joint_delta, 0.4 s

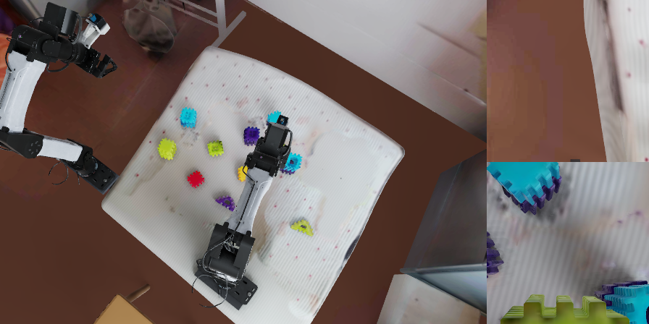R joints 16 94 74 -37 1 0, 405 -198 155, 52 14 -84, 26 -97 0, 50. L joints 12 76 97 -83 6 11, 274 352 315, 48 0 -87, 0 -100 0, 94. Camera 30 -353 1234, 25 18 -95, 60 -80 0

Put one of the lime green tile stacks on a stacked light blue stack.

R405438441508425388483 L500500500500500500501
